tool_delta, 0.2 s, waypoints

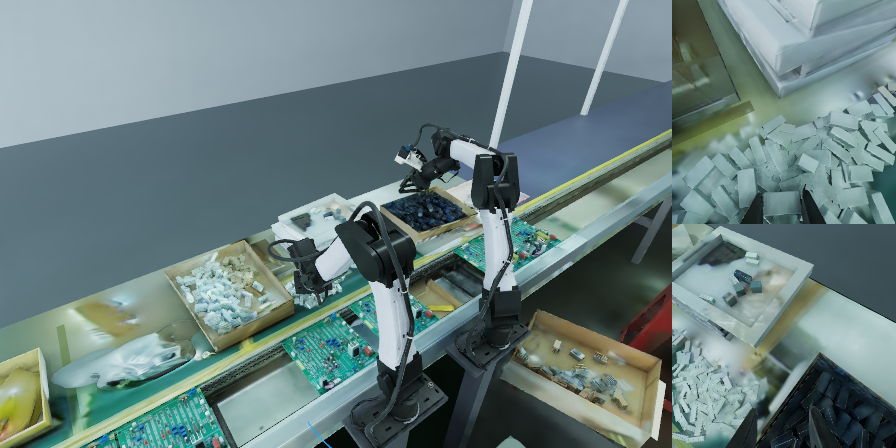R 220 636 1143, -71 66 24, 32 0 95, 33. L -71 787 853, -8 70 71, 99 -4 15, 25. Camera 824, 0 56 83, 100 0 0

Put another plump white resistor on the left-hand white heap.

R500500500500500500499 L500500500500500500496
